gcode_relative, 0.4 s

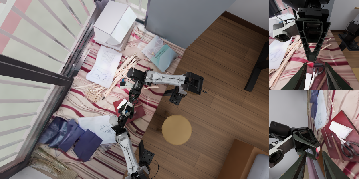R 303 -87 160, 3 93 -36, 7 -37 -93, 42. L 293 -62 149, 1 -92 -38, -100 0 -1, 46. Camera 284 -99 1127, 3 -6 -100, -89 -45 0

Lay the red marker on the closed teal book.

T1 G91 G1 X0.5 Y6.9 Z-7.0 A0.0 B0.1 C-0.2 S43.2
T2 G91 G1 X0.3 Y-0.5 Z0.2 A0.0 B0.0 C0.0 S35.0
